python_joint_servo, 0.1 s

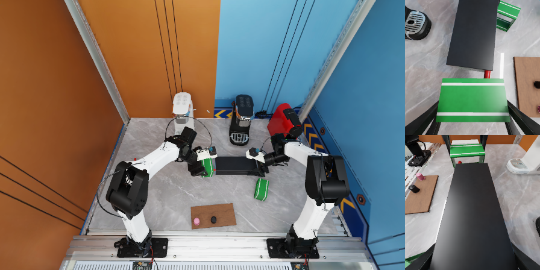R joints 1 108 70 -48 -54 -86, 337 -162 90, 1 81 -59, 100 -1 1, 81. L joints -27 101 76 -43 28 51, 325 57 115, 7 -57 -82, -99 -12 0, 88. Camera -123 59 877, 64 1 -76, 1 -100 0
right.servo_j([0.025, 1.890, 1.229, -0.842, -0.943, -1.505])
right.gripper.move(0.081)
left.servo_j([-0.463, 1.768, 1.331, -0.751, 0.496, 0.894])
left.gripper.move(0.088)

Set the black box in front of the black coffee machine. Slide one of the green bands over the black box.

right.gripper.move(0.039)
left.servo_j([-0.471, 1.796, 1.355, -0.741, 0.504, 0.877])
left.gripper.move(0.047)
